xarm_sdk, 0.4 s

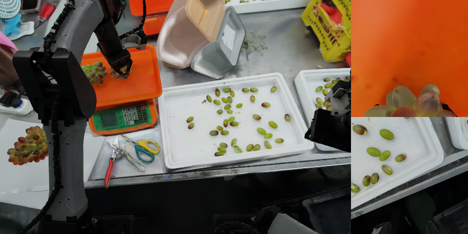R 207 -352 191, 15 -5 -99, -35 -94 -1, 34. L 490 172 131, -1 1 -100, -82 -58 1, 59. Camera 50 -29 654, 43 3 -90, -1 -100 -4
right.set_servo_cartesian([207.0, -352.0, 191.5, -179.6, -9.2, -20.6])
right.set_gripper_position(314)
left.set_servo_cartesian([489.8, 172.4, 131.2, 179.7, 0.8, -54.8])
left.set_gripper_position(536)

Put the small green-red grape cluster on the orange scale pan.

right.set_servo_cartesian([207.0, -351.9, 191.5, -179.6, -9.3, -20.6])
left.set_servo_cartesian([490.6, 171.1, 132.3, 179.8, 0.6, -54.8])
left.set_gripper_position(777)
